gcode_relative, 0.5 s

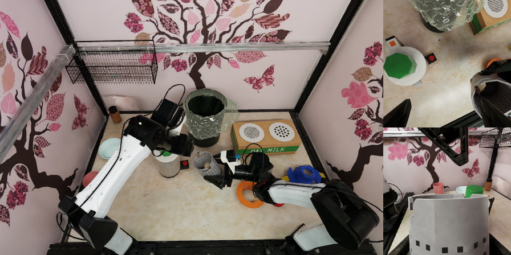R 247 0 222, 18 98 -2, 98 -18 -1, 76. L 292 102 301, 39 -29 -87, -35 -92 15, 88. Camera -132 62 905, 65 0 -76, -2 -100 -1

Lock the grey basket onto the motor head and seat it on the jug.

T1 G91 G1 X0.0 Y0.0 Z0.0 A0.0 B0.0 C0.0 S34.8
T2 G91 G1 X26.3 Y41.4 Z-29.6 A3.4 B-2.0 C-6.0 S88.4
